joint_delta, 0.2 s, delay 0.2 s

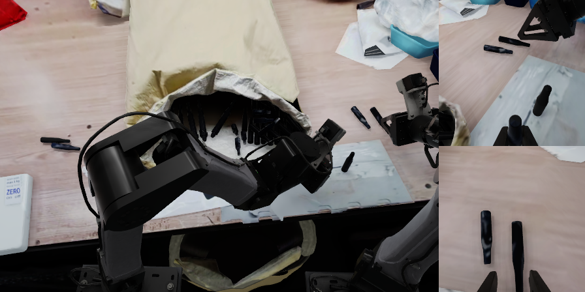R joints -33 100 49 -2 -35 -37, 385 -353 51, 72 23 -65, 28 -96 -3, 31. L joints -60 108 48 33 -9 -5, 270 -178 74, 57 -68 -46, -77 -64 -2, 14. Camera -119 -2 717, 54 8 -84, 4 -100 -6

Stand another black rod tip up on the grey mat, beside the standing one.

R497499499523483495499 L489511487548486492486
